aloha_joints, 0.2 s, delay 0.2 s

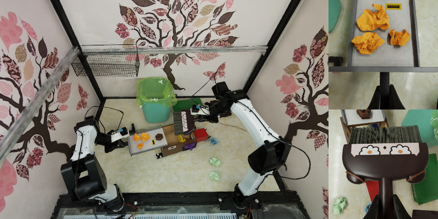R joints 15 101 104 -74 -26 -74, 351 -133 242, 16 51 -85, 98 1 20, 22. L joints 21 85 66 -75 36 97, 253 293 153, 15 -57 -81, -97 -26 0, 12. Camera -124 62 889, 64 0 -76, -2 -100 -1
[0.366, 1.481, 1.155, -1.310, 0.633, 1.687, 0.13, 0.266, 1.759, 1.823, -1.299, -0.462, -1.289, 0.24]

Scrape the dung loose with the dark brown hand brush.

[0.366, 1.481, 1.155, -1.310, 0.633, 1.687, 0.00, 0.403, 1.887, 2.047, -1.356, -0.359, -1.286, 0.00]
